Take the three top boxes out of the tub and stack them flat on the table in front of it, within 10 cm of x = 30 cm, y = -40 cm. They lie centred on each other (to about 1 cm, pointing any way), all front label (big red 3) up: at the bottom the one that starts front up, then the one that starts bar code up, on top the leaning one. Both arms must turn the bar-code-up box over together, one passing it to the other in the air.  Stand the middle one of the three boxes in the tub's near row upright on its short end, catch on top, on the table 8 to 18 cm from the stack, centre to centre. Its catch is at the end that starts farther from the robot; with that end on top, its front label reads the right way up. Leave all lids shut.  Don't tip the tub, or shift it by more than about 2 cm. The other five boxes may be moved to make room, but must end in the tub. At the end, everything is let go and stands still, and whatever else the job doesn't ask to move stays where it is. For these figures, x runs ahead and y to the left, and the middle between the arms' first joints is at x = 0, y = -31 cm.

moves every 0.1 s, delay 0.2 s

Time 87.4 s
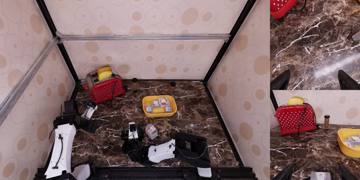C550 R493697341483519597599500517079 L437687344521587544591498460087

R534478465470503493500
R535476468473503495500
R530486478482503495500
R524495486490503496500
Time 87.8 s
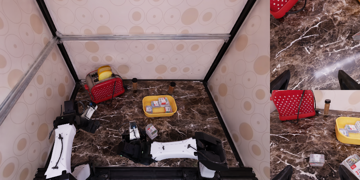C550 R497691332485546587598498518079 L437687344521587544591498460087

R515497492496502498500
R508492496
R504488498501501503500
R502487498502501504500
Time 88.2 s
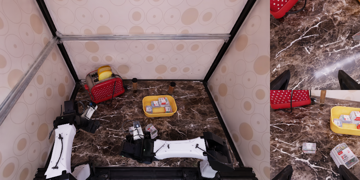C550 R503692328490558581598494517079 L437687344521587544591498460087

R501486499502501504500
R501488500502501504500
R501491502502501502500
R500495502
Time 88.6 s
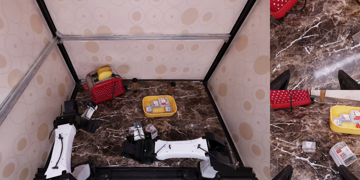C550 R504691327490559580598495517079 L437687344521587544591498460087

R500497502
R500498502
R499498502
hold
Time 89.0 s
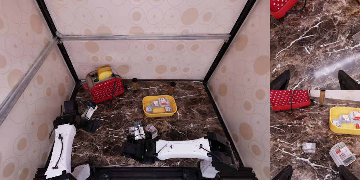C550 R504689327489558581599496516079 L437687344521587544591498460087

hold
hold
hold
hold
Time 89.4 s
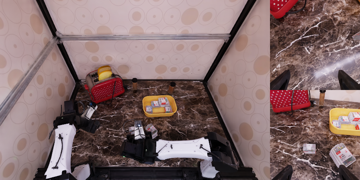C550 R504688328489557582599497516079 L437687344521587544591498460087

hold
hold
hold
hold
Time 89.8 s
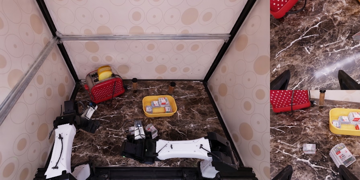C550 R504688328489557582599497516079 L437687344521587544591498460087

hold
hold
hold
hold
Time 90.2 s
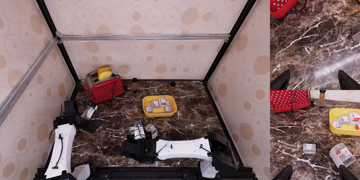C550 R504688328489557582599497516079 L437687344521587544591498460087

hold
hold
hold
hold
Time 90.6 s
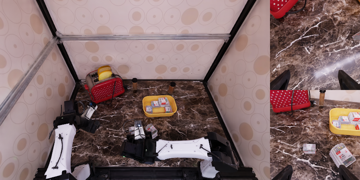C550 R504688328489557582599497516079 L437687344521587544591498460087

done
